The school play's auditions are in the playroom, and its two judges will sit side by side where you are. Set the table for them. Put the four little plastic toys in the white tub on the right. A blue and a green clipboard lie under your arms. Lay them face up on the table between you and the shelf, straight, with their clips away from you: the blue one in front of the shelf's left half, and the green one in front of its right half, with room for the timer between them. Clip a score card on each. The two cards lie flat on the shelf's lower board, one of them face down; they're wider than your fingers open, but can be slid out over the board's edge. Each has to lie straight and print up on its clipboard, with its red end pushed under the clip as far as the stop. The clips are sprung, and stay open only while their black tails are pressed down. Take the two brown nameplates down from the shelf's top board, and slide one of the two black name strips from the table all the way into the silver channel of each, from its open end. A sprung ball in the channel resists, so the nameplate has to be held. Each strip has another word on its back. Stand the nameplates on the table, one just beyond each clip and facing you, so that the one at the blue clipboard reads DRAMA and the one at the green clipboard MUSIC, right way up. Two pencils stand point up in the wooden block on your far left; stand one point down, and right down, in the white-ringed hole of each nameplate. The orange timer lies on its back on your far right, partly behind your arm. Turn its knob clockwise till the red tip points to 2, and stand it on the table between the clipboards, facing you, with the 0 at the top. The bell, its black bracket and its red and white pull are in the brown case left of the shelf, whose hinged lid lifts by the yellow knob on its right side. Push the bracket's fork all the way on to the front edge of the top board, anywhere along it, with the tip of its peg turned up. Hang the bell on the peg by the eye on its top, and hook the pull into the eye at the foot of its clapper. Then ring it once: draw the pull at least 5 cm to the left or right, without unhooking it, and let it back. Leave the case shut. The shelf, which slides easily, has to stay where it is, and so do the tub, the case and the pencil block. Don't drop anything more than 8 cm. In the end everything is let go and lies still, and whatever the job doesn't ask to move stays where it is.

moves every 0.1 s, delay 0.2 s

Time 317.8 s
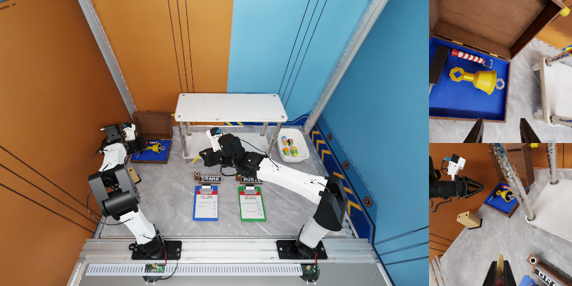C548 R487650369427547550569543559007 L411678404523566572591460507038

R496526503501490479493 L464534516506503521500
R497526503501490479493 L464534515505503521500
R498527502501490479493 L463535513504503521500
R498528502501490478493 L463536512503503521500
R499527502501491479493 L464534510503503521500
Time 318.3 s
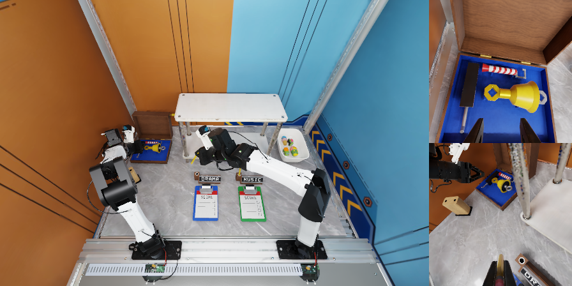C548 R483654371432558545569528567007 L400689410512566574598479502038

R501524500500493483493 L473523508503502516500
R501526500500492480493 L483510505503502511500
R498528502501490476493 L491502503503501507500
R497530503501490477493 L494500502502501505500
R503536500500492479493 L495501501502500503500
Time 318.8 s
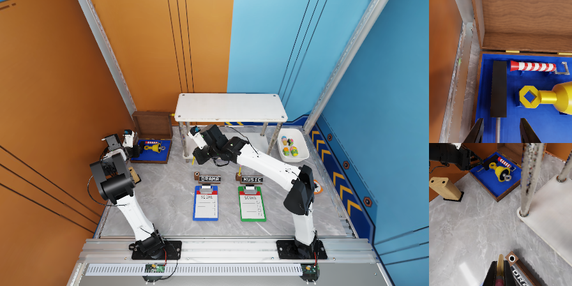C548 R478657375439568540564512576007 L391699413503566575600497499038

R510539495498495481493 L496502500
R509530494499497486493 L497503499
R506523495499498491493 L498504498
R504519495500498493493 L499505497
R504521495499499494493 L500506497
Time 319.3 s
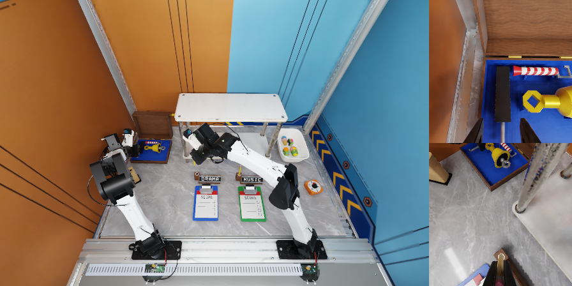C548 R478665377447576538561502579007 L390698414501564577600500498038

R503524495499499494493 L501504498
R503523495499499495493 L501503499
R502518496500499496493 L501503499
R502513496500500497493
R501508496
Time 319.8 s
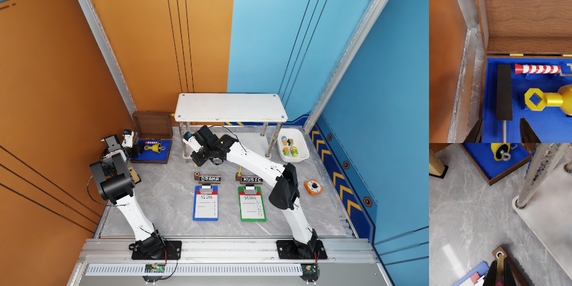C548 R479670376450578536560502580007 L389699413501565576600500499038

R502506496
R502506496
R503506495
R503505495
R502503496
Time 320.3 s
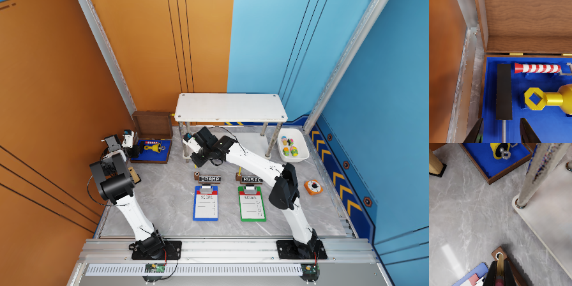C548 R479671376450578537560501580007 L390699413501565576600500499038

R502499498
R502496500
R502496500
R501496500
R501496500
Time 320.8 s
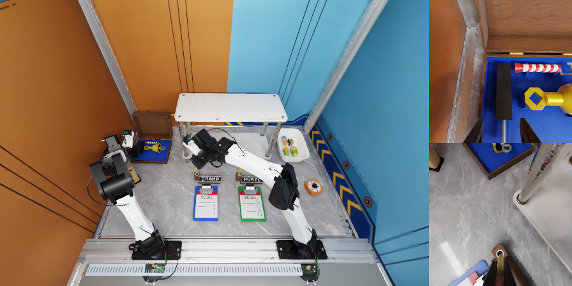C548 R479673376452579536560500580007 L390699413501565576600500499038

R501496500
R501496500
R501496500
R501496500
R501497500
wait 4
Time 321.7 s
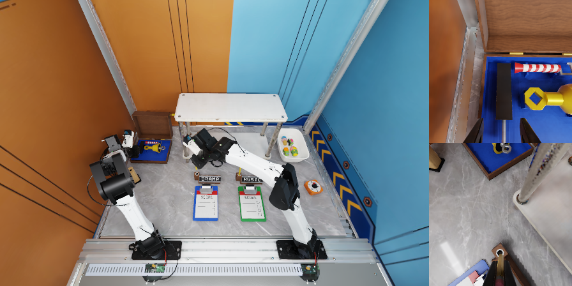C548 R479672375452580536560500580007 L390699413501565576600500499038

R499501499 L501505505499500500494
R498502499 L501511509499500500494
R498504498 L502515513
R498506498 L500511516
R498507498 L500500517503501502500
R497507499 L499493518505501502500
R496507499 L498491517505500502500
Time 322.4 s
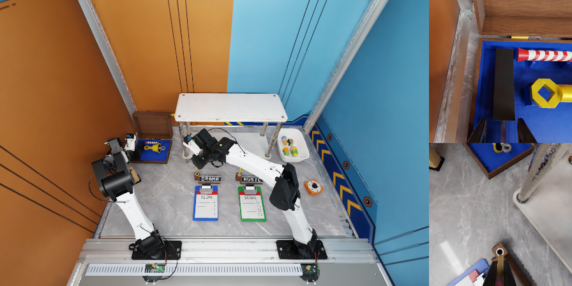C548 R479672375452580536560500580007 L390708413502569573600498499032

R496506499 L498493515505500502500
R496505499 L500494513504500502500
R496505499 L500495512504500502500
R496505499 L500496512503500501500
R497506499 L500499511503500501500
